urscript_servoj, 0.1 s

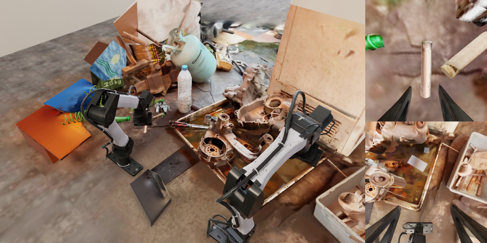R joints -13 77 98 -84 -6 -12, 273 -355 307, 48 1 -88, 2 -100 0, 92. L joints 15 71 33 -33 -9 -25, 229 401 40, 28 25 -93, 67 -74 1, 49. Camera -419 -396 969, 58 47 -67, 63 -78 0
servoj([-0.2338, 1.3368, 1.7123, -1.4645, -0.1098, -0.2161]) # right
rq_move(0) # right
servoj([0.2567, 1.2395, 0.5840, -0.5780, -0.1599, -0.4444]) # left
rq_move(120) # left

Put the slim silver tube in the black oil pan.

servoj([0.2549, 1.2615, 0.5342, -0.5332, -0.1517, -0.4303]) # left
rq_move(123) # left
